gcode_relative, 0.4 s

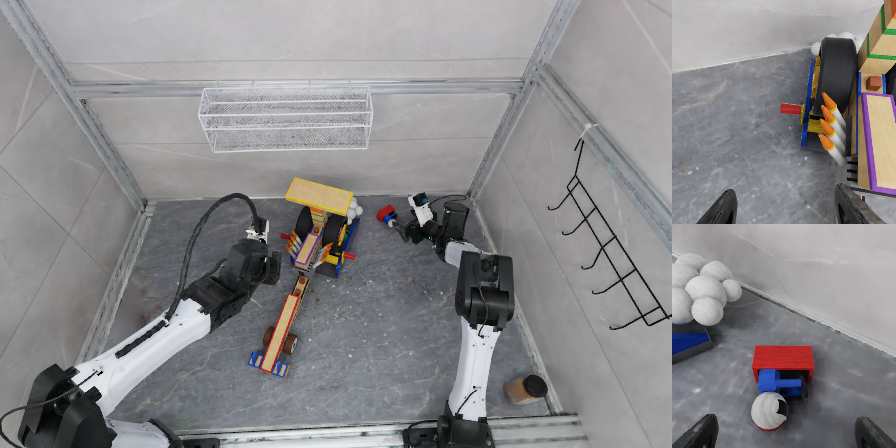R 604 -297 63, 75 55 -37, 59 -81 0, 80. L 390 105 211, 82 -14 -56, -18 -98 -2, 58. Camera -67 -30 912, 61 -4 -79, -5 -100 2

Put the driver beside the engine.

T1 G91 G1 X7.5 Y2.2 Z-12.9 A0.2 B0.0 C0.1 S80.6
T2 G91 G1 X16.3 Y28.1 Z-5.9 A-1.0 B-1.0 C3.5 S59.0
